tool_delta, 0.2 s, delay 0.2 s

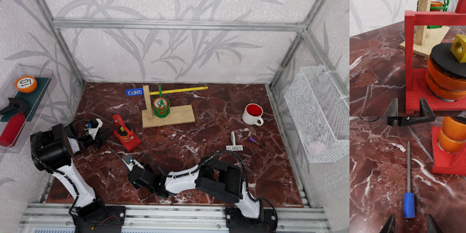R -183 903 336, -61 56 57, 67 -1 74, 39. L -317 890 526, 73 25 63, 65 0 -76, 27. Camera 945, 1 82 57, 100 -1 0

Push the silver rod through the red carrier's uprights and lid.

R504494523502503500501 L507499529502499500499
